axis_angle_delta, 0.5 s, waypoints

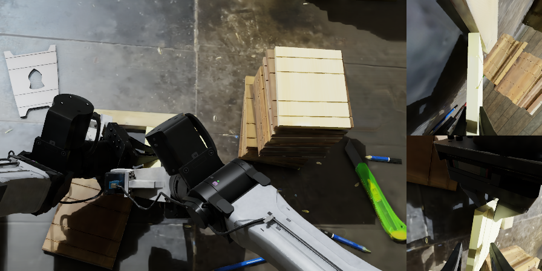R 256 -75 95, 41 14 -90, 91 -4 40, 34. L 302 -48 60, 19 -87 -46, 54 -30 79, 14. Camera 0 -3 871, 38 -15 -91, -6 -99 14

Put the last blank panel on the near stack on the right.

right position: -6.3 0.3 -0.4; rotation: -0.24 0.02 -0.97 0.9; gripper: 0.9
left position: 0.3 0.2 2.0; rotation: 0.67 -0.48 0.56 2.5; gripper: 0.0
